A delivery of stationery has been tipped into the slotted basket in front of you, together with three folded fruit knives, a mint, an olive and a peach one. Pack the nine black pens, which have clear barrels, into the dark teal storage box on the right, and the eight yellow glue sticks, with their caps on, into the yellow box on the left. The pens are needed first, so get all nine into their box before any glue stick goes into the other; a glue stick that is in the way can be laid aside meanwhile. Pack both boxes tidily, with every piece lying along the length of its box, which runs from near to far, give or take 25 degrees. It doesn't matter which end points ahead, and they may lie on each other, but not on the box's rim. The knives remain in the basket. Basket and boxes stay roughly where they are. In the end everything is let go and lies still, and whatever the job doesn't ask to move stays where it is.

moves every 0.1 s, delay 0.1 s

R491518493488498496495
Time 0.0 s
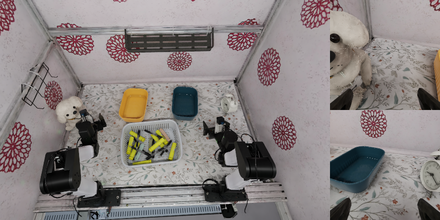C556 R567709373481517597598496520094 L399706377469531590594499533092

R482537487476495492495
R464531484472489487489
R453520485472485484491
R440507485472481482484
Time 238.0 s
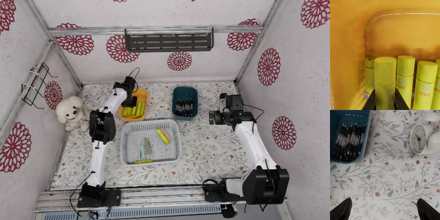C556 R572692369497583556600500505091 L444730412490596525599512493023

L488501500499500502514
L489500500499500502507
L489499500
L491494501
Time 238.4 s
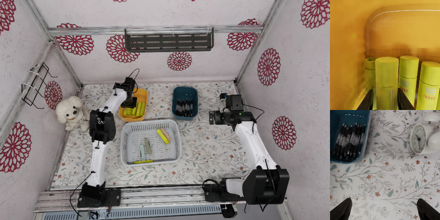C556 R572692369497583556600500505091 L443731412490596524599512493032

L493494500
L493495500
L494495500
L494495500
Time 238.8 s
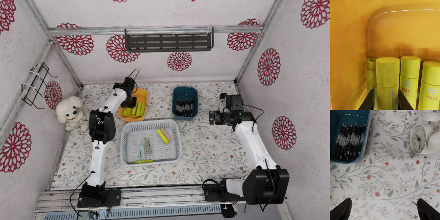C556 R572692369497583556600500505091 L443731412490596524599513492030

L494495500
L495495500
L495495500
L495495500
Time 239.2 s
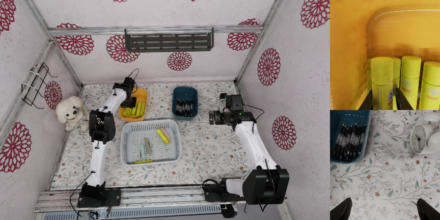C556 R572692369497583556600500505091 L443731412490596525599513492030

L495495500
L496495501
L497495501
L498495501
L499495501
L499495500
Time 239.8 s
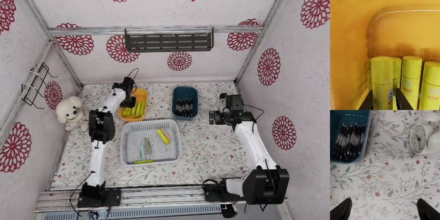C556 R572692369497583556600500505091 L442731412489596524599513493030

L500496500
L502496501
L502496501
L501485497499500500500
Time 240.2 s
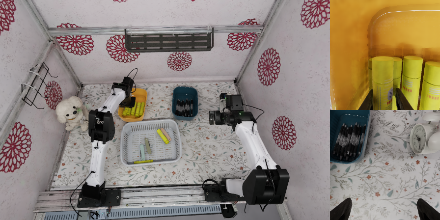C556 R572692369497583556600500505091 L441731412489596524599513493030

L501474493498500500500
L505458494501500498500
L511449496505500496500
L514450498508499494500
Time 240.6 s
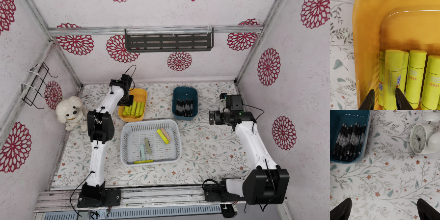C556 R572692369497583556600500505091 L438724410486597522599516494030

L515450503510497492500
L520458504511493491500
L524468502510491489500
L537474495511487486500
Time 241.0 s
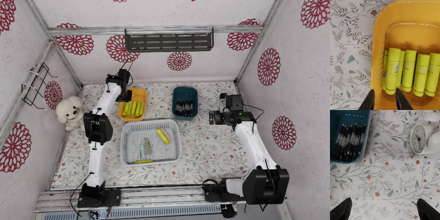C556 R572692369497583556600500505091 L438712410487595528599514500030

L548476490513484483500
L564479471513481481500
L573481456514480480500
L575483445514478479506
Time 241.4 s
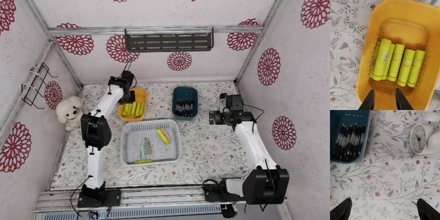C556 R572692369497583556600500505091 L447708402490594531598505517030

L574484445516476478506
L571488449517474477505
L569494448516473477500
L568502446514474478500
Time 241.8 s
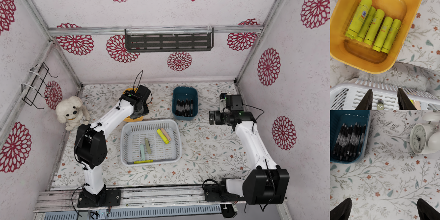C556 R572692369497583556600500505091 L468706380495592540593490535036

L568507444513476479500
L561511447511481481500
L554514450509484483500
L541511462507488486505
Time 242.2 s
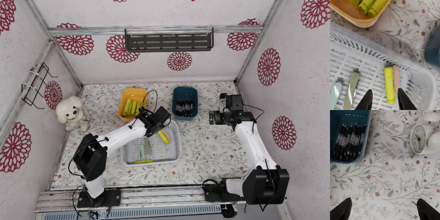C556 R572692369497583556600500505091 L488710361498588548584476548036

L532508472506491489505
L522504484504494491500
L515503490502496493500
L510504493501498495500
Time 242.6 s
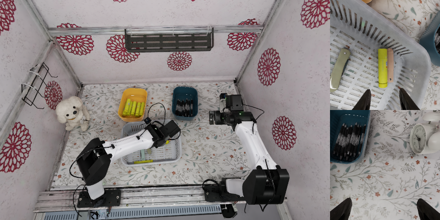C556 R572692369497583556600500505091 L496712352500585553579467552041

L509504494500500496500
L508505494500501497500
L508505494
L508505493
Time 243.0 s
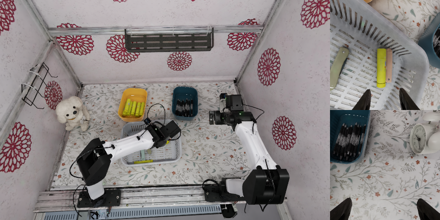C556 R572692369497583556600500505091 L496712353500584553577466554041

L507503495
L507501496
L505501497
L502501498
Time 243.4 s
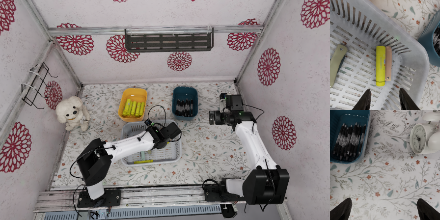C556 R572692369497583556600500505091 L498712352502584554577464553041

L501501498
hold
hold
hold
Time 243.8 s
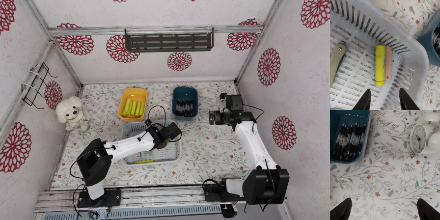C556 R572692369497583556600500505091 L498713352502584554577464553041

L506507505501501498500
L511514512503501495500
L509528514502501497500
L504540514
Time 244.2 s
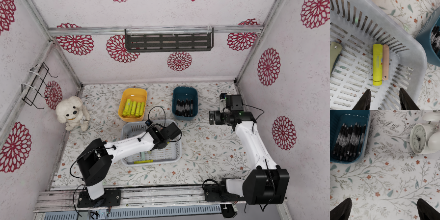C556 R572692369497583556600500505091 L500714352505583555575460552041

L501543513500501502500
L498538514499501503500
L501528515
L502522515
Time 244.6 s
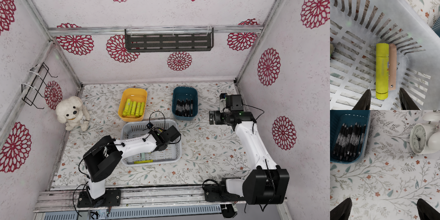C556 R572692369497583556600500505091 L500725355505584554576462553041

L500523514
L498524513500501502500
L497524511499500503500
L496522510499500504500
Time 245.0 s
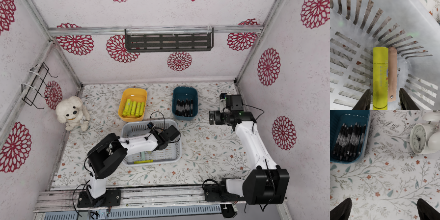C556 R572692369497583556600500505091 L500730358505584555576461553041

L496517508499500503500
L497512507
L498508506
L498508505
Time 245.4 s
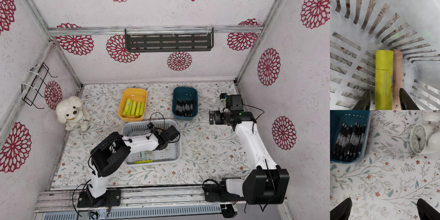C556 R572692369497583556600500505091 L500733359504584554576462553041

L497508504
L497508504499501503500
L497507503
L498504503
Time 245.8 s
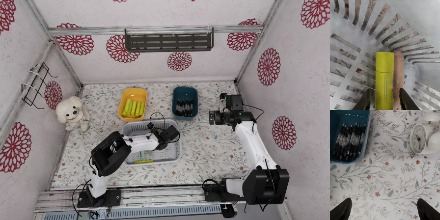C556 R572692369497583556600500505091 L499734359504584554576463553041

L499504502
L499504502
L499504501
L498504500
